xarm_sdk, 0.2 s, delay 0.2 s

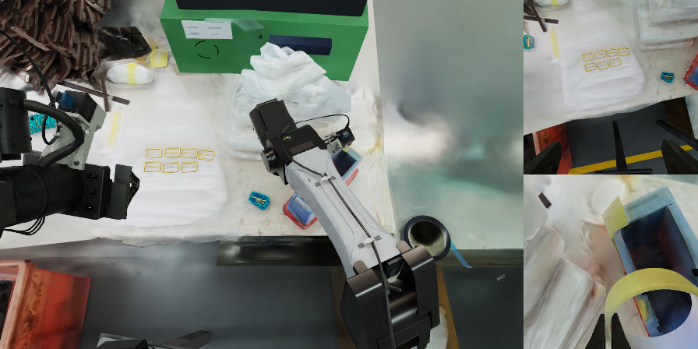R 456 -42 98, 46 -30 -84, -80 -54 -24, 7. L 271 266 309, 47 -2 -88, -2 -100 1, 91. Camera 133 12 743, 39 6 -92, 15 -99 0
right.set_servo_cartesian([455.6, -42.1, 97.6, -163.7, -29.5, -64.2])
right.set_gripper_position(64)
left.set_servo_cartesian([271.5, 266.2, 309.3, 179.4, -28.3, -1.0])
left.set_gripper_position(840)

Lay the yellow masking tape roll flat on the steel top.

right.set_servo_cartesian([453.1, -41.2, 137.2, -162.9, -29.5, -64.9])
right.set_gripper_position(0)
left.set_servo_cartesian([271.2, 266.2, 309.3, 179.4, -28.3, -1.0])
left.set_gripper_position(850)
